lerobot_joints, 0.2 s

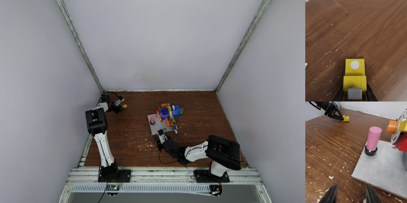R joints 66 97 29 45 30 13, 233 32 88, 77 53 -36, 56 -83 -2, 43. L joints 16 133 96 -26 38 50, 534 345 24, 50 -50 -71, -70 -71 1, 28. Camera -130 49 910, 64 2 -77, 0 -100 -2
{"right_j1.pos": 66.5, "right_j2.pos": 96.6, "right_j3.pos": 28.5, "right_j4.pos": 44.8, "right_j5.pos": 30.0, "right_j6.pos": 12.9, "right_grip.pos": 46, "left_j1.pos": 15.7, "left_j2.pos": 133.4, "left_j3.pos": 95.7, "left_j4.pos": -26.0, "left_j5.pos": 37.8, "left_j6.pos": 50.0, "left_grip.pos": 29}

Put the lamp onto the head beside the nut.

{"right_j1.pos": 63.1, "right_j2.pos": 94.3, "right_j3.pos": 33.7, "right_j4.pos": 42.1, "right_j5.pos": 21.6, "right_j6.pos": 1.7, "right_grip.pos": 47, "left_j1.pos": 15.5, "left_j2.pos": 130.2, "left_j3.pos": 97.3, "left_j4.pos": -29.8, "left_j5.pos": 37.7, "left_j6.pos": 49.6, "left_grip.pos": 15}
